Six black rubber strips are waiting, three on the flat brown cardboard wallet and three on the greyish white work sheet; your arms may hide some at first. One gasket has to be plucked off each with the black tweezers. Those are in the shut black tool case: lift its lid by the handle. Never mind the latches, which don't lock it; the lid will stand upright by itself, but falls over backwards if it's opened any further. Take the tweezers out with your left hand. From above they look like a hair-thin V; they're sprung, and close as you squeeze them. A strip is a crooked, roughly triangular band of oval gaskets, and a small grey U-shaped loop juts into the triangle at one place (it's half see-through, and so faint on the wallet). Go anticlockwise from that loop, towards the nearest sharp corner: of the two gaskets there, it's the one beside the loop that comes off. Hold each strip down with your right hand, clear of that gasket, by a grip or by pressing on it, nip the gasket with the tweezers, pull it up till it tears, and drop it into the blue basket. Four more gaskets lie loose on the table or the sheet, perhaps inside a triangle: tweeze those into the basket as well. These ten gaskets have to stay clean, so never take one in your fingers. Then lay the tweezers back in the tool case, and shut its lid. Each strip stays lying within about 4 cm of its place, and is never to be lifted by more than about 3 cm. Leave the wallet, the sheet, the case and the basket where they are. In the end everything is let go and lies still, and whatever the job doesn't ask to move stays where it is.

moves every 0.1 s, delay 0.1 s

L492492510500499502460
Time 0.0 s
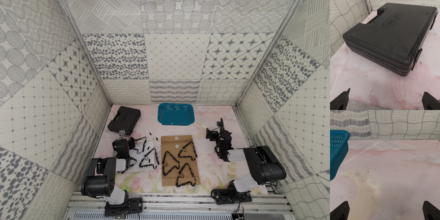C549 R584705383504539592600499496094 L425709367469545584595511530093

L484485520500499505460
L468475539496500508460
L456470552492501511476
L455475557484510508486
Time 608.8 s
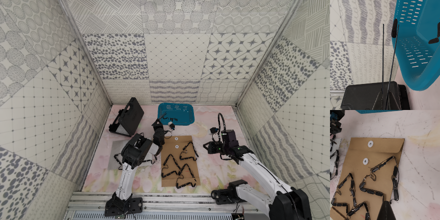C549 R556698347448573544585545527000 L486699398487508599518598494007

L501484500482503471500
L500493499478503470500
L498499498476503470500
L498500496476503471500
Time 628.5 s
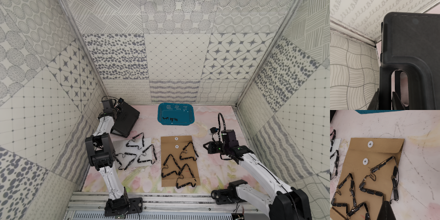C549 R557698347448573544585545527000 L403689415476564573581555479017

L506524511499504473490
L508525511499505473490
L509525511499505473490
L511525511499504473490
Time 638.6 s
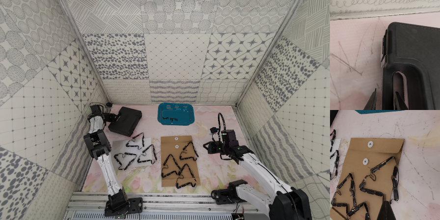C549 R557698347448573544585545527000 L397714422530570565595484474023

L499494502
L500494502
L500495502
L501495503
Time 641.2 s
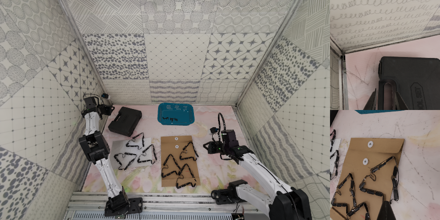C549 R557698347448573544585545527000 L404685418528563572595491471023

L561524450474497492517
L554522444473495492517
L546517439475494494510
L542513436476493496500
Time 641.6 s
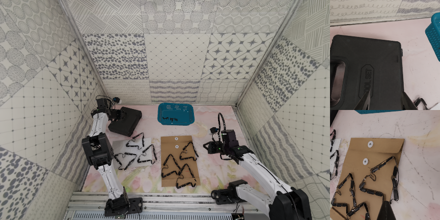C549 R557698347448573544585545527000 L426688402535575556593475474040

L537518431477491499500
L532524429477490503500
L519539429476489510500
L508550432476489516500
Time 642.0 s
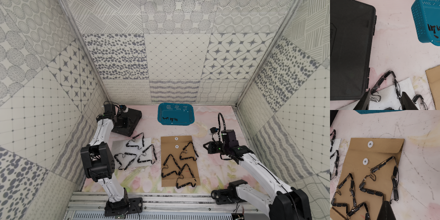C549 R557698347448573544585545527000 L439690381533584544594471484040

L495561437476490522500
L487565441477491526500
L482558453480494526500
L480550463483496523500
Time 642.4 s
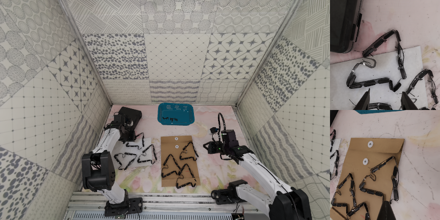C549 R557698347448573544585545527000 L441707361515596524599487494040

L481539476486497518500
L483535481487498514500
L488528486489499510500
L491525487490499508500
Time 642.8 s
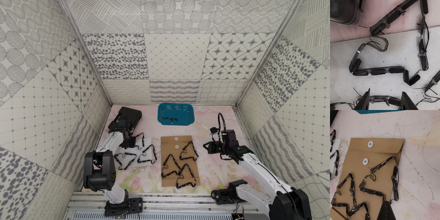C549 R557698347448573544585545527000 L438714357503598518600497496040

L493520489491499506500
L494518490492499505500
L494518490492499505500
L494518490492500505500
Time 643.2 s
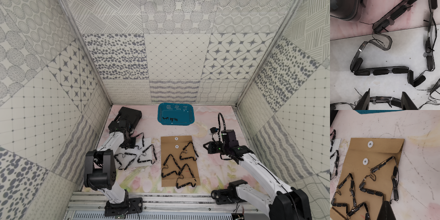C549 R557698347448573544585545527000 L438715357501599517600499497040

L495516490493500504500
L497510492495500502500
L498503495
L500500498
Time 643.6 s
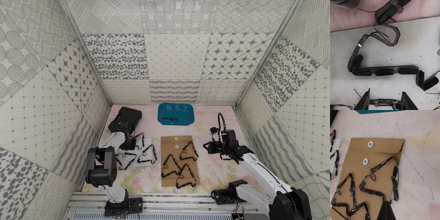C549 R557698347448573544585545527000 L437719355498599512600503497040

L500500498
hold
hold
hold
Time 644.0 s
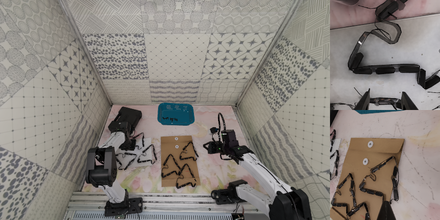C549 R557698347448573544585545527000 L437719355498599511600503497040

hold
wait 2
L501505500498500500500
L501511498496500500500
L501515496495500500500
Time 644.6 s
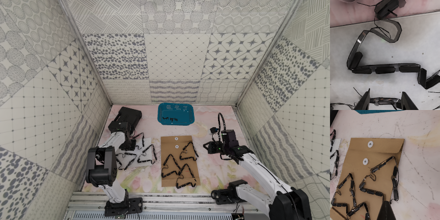C549 R557698347448573544585545527000 L437721354498600508600503497040

L501514497495500500500
L501509498497500500500
L500507499
L500503501
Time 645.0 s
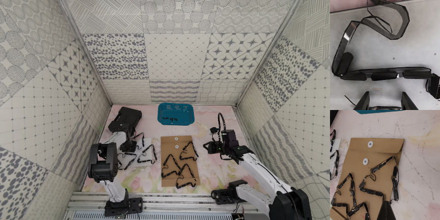C549 R557698347448573544585545527000 L437725353498600503600502496040

L500503501
L500502500
L500502500
L500502500
L500503500
L500502500
L500502500
L500502499
L500502499
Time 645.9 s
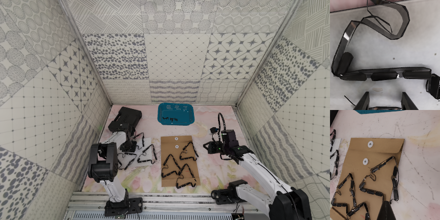C549 R557698347448573544585545527000 L437725353498600503600502497040

L500502499
L500502499
L500502499
L502502496497500500500
L504502493496500500500
L505503490495500500500
L507503487493501499500
L508503484492501499500
L509503481491501499500
L510503478489500499500
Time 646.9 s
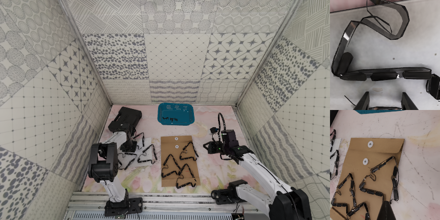C549 R557698347448573544585545527000 L438725353497600503600503496040

L510503475488500499500
L508503474487500499500
L507503474487500499500
L505503477489500499500
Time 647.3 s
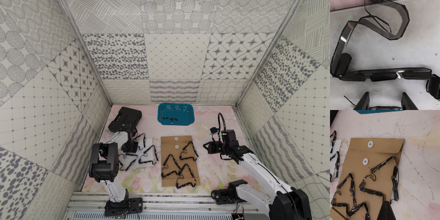C549 R557698347448573544585545527000 L439725351497600500600503495040

L504502479490500499500
L503502481491500499500
L503502482491500499500
L503502483492500499500
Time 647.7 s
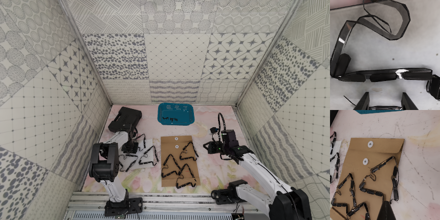C549 R557698347448573544585545527000 L440725350497600498600503495040

L503502483492500499500
L502502484492500499500
L502502486493500500500
L501502490495500500500
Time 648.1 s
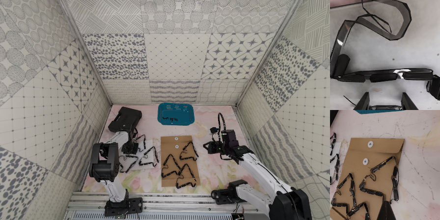C549 R557698347448573544585545527000 L440725347497600494600502495040

L501502494497500500500
L500502497
L500502498
L500502499
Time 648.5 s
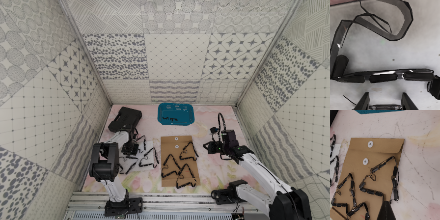C549 R557698347448573544585545527000 L440725346497600491600502495040

L500502499
L500502500
L500502500
L500502500
L500502500
L500502500
L500502500
L500502500
R500500500500500500540 L500489505505499500500
R500500500500500500540 L500477509510499500500
R500500500500500500540 L497457516515498500500
R500500500500500500540 L493438526521498499500
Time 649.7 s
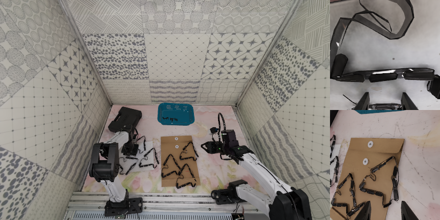C549 R557698347448573544585545527048 L440724343497599489600502495040

R500500500500500500532 L480426536519494499500
R500500500500500500513 L468422541514491499500
L453423523514486501540
L448427498516485502540
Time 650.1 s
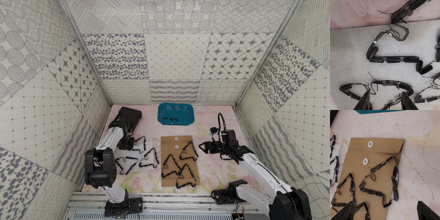C549 R557698347448573544585545527079 L432704353499600501600501506060

L447439477520484504520
L447439476528483506500
L452442485528486508500
L456445497525488508500
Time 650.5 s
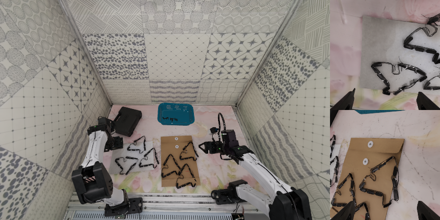C549 R557698347448573544585545527079 L416690340495599511596501528079

L464457509518492507500
L469464513514495506500
L479469515512498506500
L485475515511500505500
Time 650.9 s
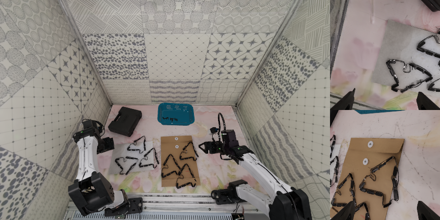C549 R557698347448573544585545527079 L408685338493599515593501537079

L489478515511501505500
L489477515512501506500
L489476516513501507500
L488476516513501507500
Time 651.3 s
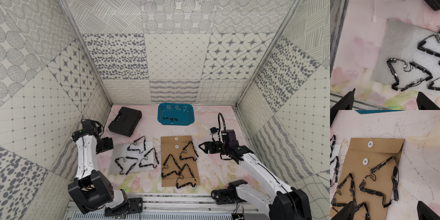C549 R557698347448573544585545527079 L408685338494599514593500536079

L489478515512501507500
L492482511510501505500
L496487507507500504500
L498494504504500502500
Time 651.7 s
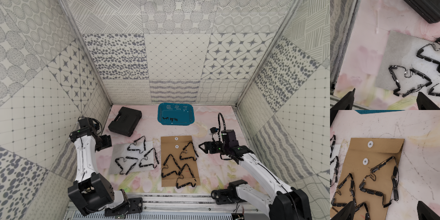C549 R557698347448573544585545527079 L405680341489597524593502536079

L499499502
hold
hold
L501502499
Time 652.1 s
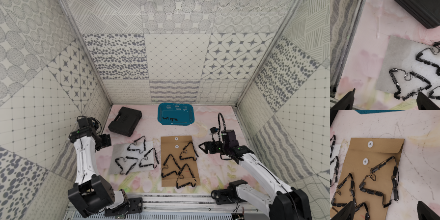C549 R557698347448573544585545527079 L405679342488596526593502536079

L501502499
L501502499
L501502499
L501502499
L501502499
L501502499
L501502499
L501502499
L501502499
L500502499
L500502499
L500502499
L501502499
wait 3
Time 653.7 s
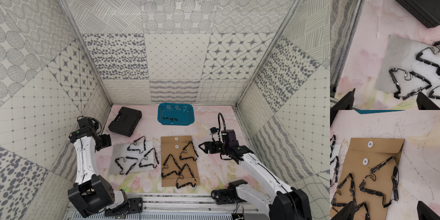C549 R557698347448573544585545527079 L405679342489596525593502536079

done
